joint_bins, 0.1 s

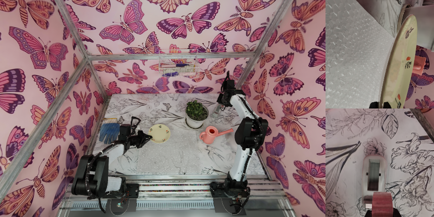R joints -3 120 110 -49 15 22, 522 -379 162, 48 -29 -83, -51 -86 1, 18. L joints -7 79 29 3 46 -55, 286 148 95, 40 -78 -48, 27 -40 87, 5. Camera -117 60 895, 63 0 -78, -1 -100 -1

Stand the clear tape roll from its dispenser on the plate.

129 107 112 128 122 121 0 127 127 124 140 109 113 0
